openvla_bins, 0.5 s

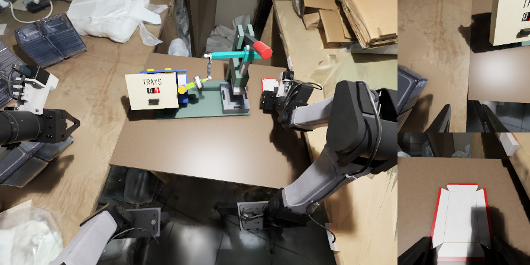R 315 -159 718, 5 -52 85, 100 8 -1, 79. L -324 -24 415, 3 -12 99, 100 8 -2, 38. Camera 599, 1 -41 -91

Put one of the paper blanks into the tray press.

129 128 128 128 128 128 217 128 128 128 128 128 128 104
